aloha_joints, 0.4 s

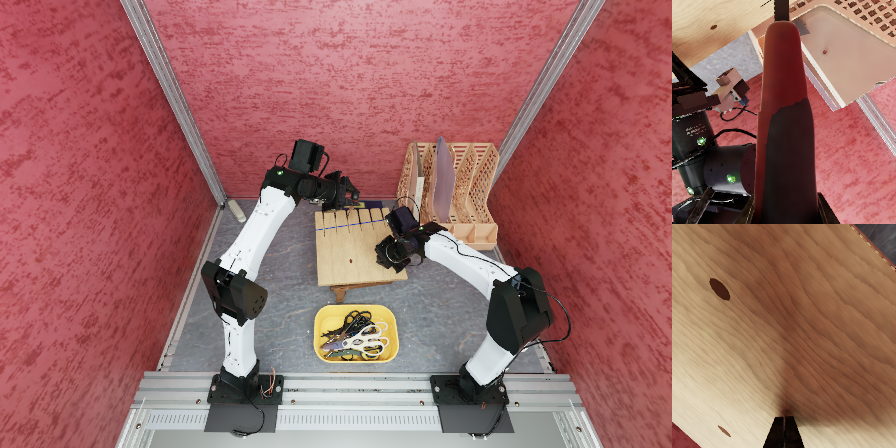R joints 28 99 78 -45 -12 77, 339 -79 134, 24 36 -90, -67 -61 -42, 0. L joints -24 113 129 -59 39 -113, 405 7 351, 26 -81 -53, 87 -5 50, 31. Camera -121 62 885, 63 0 -77, 0 -100 0
[-0.416, 1.972, 2.246, -1.031, 0.681, -1.974, 0.33, 0.497, 1.732, 1.357, -0.793, -0.214, 1.352, 0.00]

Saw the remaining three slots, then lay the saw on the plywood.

[-0.398, 1.955, 2.050, -0.850, 0.691, -1.979, 0.00, 0.497, 1.753, 1.351, -0.804, -0.215, 1.355, 0.00]
